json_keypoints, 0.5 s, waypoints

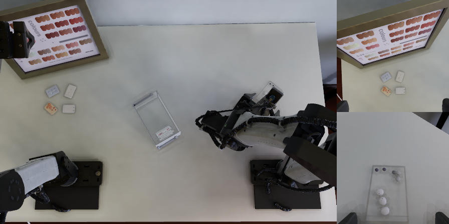R 193 -262 22, 62 -59 -52, -66 -75 6, 78. L 278 350 296, 44 -3 -90, -3 -100 1, 93. Camera 2 0 851, 20 2 -98, -1 -100 -3
{"right": {"points": [119.2, -191.7, 85.0, 225.6, -225.3, 19.1, 161.2, -298.7, 25.3]}, "left": {"points": [225.2, 353.5, 403.6, 275.9, 293.5, 296.5, 279.7, 406.8, 294.9]}}

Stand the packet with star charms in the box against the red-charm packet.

{"right": {"points": [121.6, -189.4, 73.0, 231.1, -220.7, 11.0, 165.8, -293.9, 10.3]}, "left": {"points": [225.9, 353.5, 403.2, 276.1, 293.3, 295.9, 279.8, 407.0, 294.3]}}
